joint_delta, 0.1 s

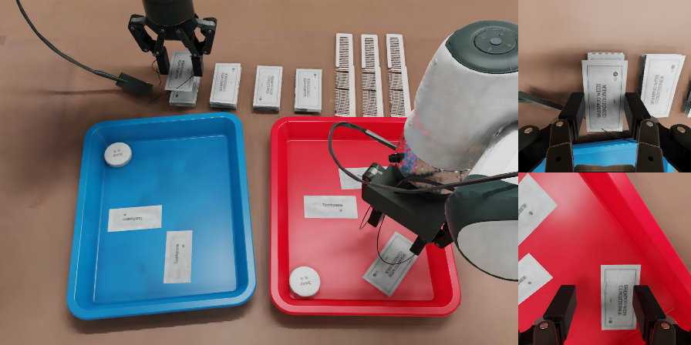R joints 42 6 6 -149 -3 155 90, 286 -199 46, 0 -2 -100, -63 -77 1, 56. L joints -19 45 -17 -85 14 128 -37, 599 136 56, 0 0 -100, -8 -100 0, 46. Camera -3 -5 702, 51 1 -86, 0 -100 -1

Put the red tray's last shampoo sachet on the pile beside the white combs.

R499492505492509504498501 L500507500507497499503490
